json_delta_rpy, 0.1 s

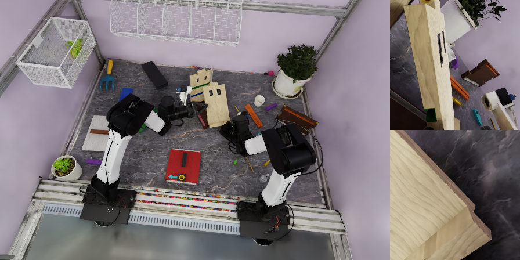R 372 -137 13, 68 37 -63, -19 -74 -65, 0. L 433 -33 89, 43 -90 -3, -56 -29 78, 33. Camera -160 -30 888, 50 3 -87, 10 -100 2

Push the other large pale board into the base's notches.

{"left": {"position": {"x": 1.2, "y": -2.2, "z": 0.0}, "grip": 0.38}}
